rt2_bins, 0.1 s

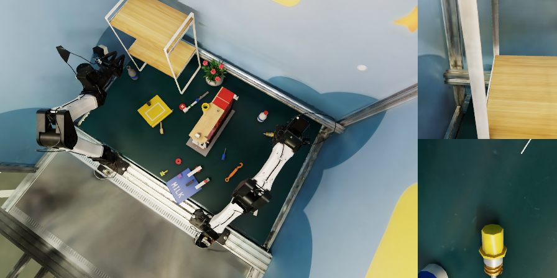R 547 -361 100, 37 -1 -93, -87 -36 -34, 43. L 441 478 211, 99 12 -8, 12 -99 0, 39. Camera 183 -180 1007, 18 11 -98, 53 -84 1

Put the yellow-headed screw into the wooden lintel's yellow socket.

0 131 128 122 127 128 129 136 128 128 128 128 128 128 144
